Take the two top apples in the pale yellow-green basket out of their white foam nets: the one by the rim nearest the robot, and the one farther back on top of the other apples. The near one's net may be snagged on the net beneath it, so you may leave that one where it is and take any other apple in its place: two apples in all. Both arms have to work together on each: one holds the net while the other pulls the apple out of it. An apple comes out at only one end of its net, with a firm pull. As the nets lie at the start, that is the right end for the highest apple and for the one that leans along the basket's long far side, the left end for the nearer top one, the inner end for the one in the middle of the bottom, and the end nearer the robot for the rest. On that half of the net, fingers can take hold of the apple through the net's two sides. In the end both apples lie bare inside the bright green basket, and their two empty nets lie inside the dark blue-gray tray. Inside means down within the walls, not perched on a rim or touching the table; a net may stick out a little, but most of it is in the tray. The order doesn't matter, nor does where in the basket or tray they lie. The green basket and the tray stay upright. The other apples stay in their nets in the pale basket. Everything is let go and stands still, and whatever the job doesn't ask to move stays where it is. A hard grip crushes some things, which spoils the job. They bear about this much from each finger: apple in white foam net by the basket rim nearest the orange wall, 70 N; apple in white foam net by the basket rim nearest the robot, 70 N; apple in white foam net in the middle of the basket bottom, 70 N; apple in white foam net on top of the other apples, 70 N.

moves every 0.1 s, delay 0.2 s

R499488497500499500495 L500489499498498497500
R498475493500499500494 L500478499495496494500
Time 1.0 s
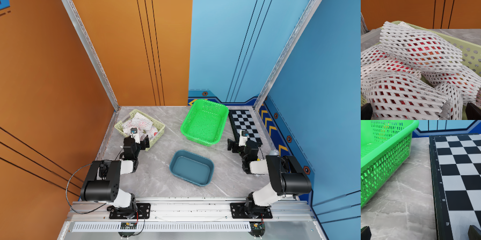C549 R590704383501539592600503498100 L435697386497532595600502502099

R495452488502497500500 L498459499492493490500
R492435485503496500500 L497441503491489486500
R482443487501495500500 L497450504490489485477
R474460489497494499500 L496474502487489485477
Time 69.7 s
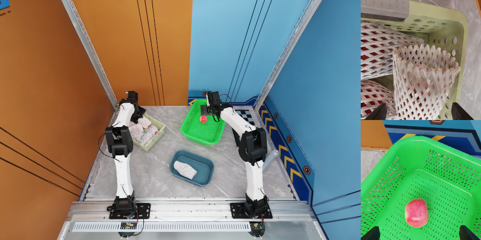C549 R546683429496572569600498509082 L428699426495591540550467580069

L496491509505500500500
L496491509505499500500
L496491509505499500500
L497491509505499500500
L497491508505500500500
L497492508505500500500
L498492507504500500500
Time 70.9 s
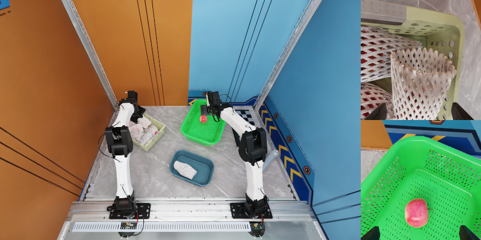C549 R546683429496572569600498509082 L428699427495591542551466579069

L498493505503499500500
L498493505503499500500
L498493505503499500500
L498493505503499500500
L498493505503499500500
L498493505503500500500
L498493505503500500500
L498494504
L499495504
L500495503
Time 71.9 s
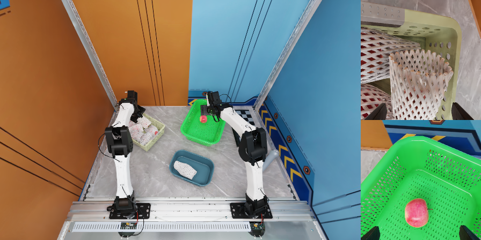C549 R546683429496572569600498509082 L428698427495590543551466579069

L500495503
L500495503
L500495503
L497502506
L495508508
L495509508
L497515506
L500520503
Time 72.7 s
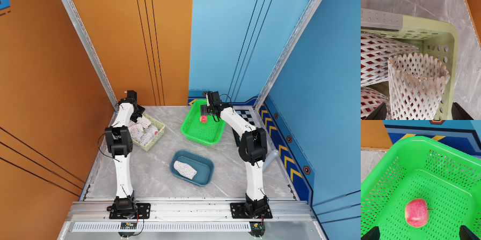C549 R546683429496572569600498509082 L427698428494589544550464579069

L501522501
L502522499
L502519499
L502517500
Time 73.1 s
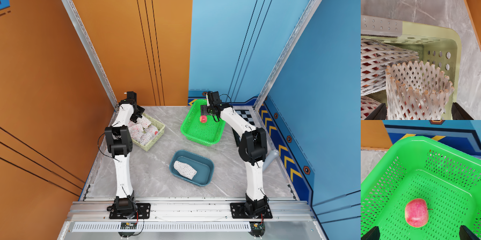C549 R546683429496572569600498509082 L426701429494589545550463579069

L502518499
L502517498
L502514499
L502511499
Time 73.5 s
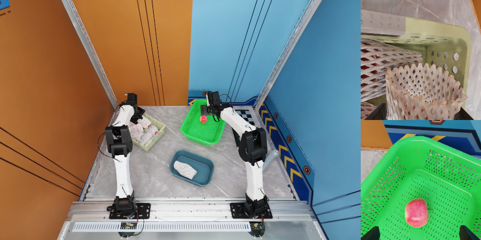C549 R546683429496572569600498509082 L426704429494589545550463579069

L502509500499501500493
L503509500498501499493
L503509500498501499460
L503509499498501499460
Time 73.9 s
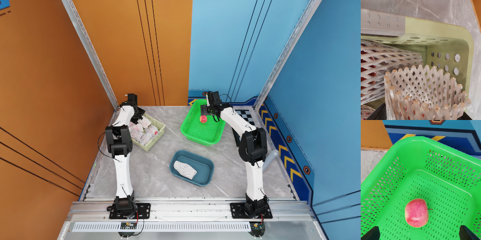C549 R546683429496572569600498509082 L426704430494589546550463578065

L503509499498501500460
L503508499498501499460
L503509499498501499460
L503509499
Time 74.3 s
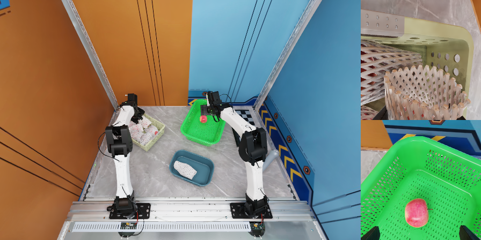C549 R546683429496572569600498509082 L426705430494589546550463578058

L503509499
L503508499
L503509499
L503508499
L503509499
L503509499
L503508499
L503508499
L503508499
L503508499
L503508499
L503508499
L503508499
L503508499
L497502501
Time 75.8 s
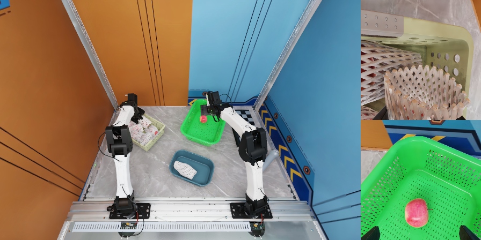C549 R546683429496572569600498509082 L426705430494589546550463578057

L492496503
L486489505500500500490
L481481506
L476471510506499502490
L471462513510498503490
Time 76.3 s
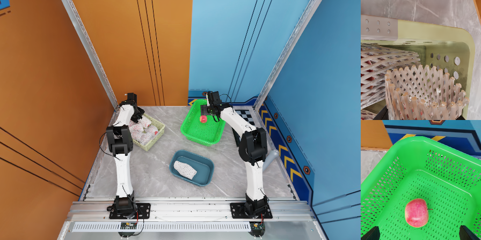C549 R546683429496572569600498509082 L426705431497590544551464578057

L471446512515497504490
L472432511519498505490
L478423506520498505490
L481425505518498505490
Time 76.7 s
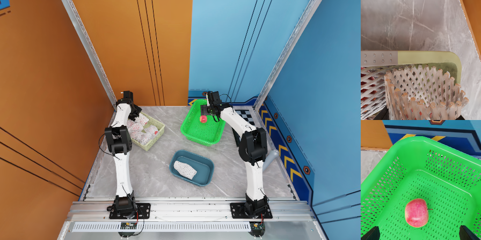C549 R546683429496572569600498509082 L421702434497588547550461577056

L483429505517498505490
L484423502517498506490
L487430501516498505490
L487423500517498505490
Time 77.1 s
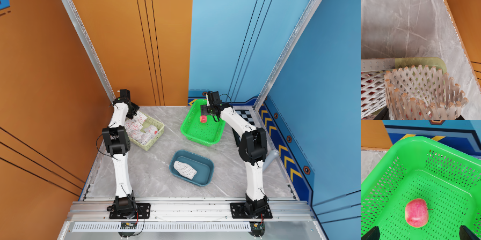C549 R546683429496572569600498509082 L418697435496586551550457575056

L487426500516498505490
L487426498516498505490
L490441499513498504490
L492451500511499504490
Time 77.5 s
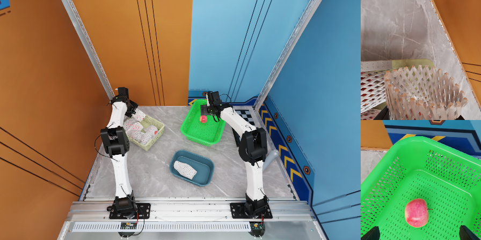C549 R546683429496572569600498509082 L417691435496583555551454573056

L493457500510499504490
L493461501509499504490
L494464501509499503490
L493466501508498503490
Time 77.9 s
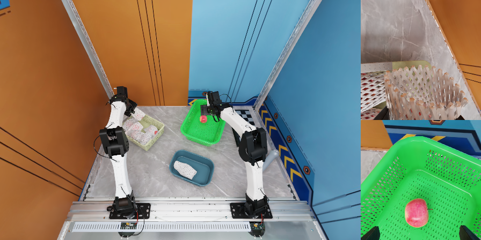C549 R546683429496572569600498509082 L416688435495582556551454572056

L493469502507498503490
L493469502508498503490
L493469502508498503490
L493469502507498503490
L493470502507498503490
L493469502508498503490
L493470501507498503490
L494470501507498503490
L493470501507498503490
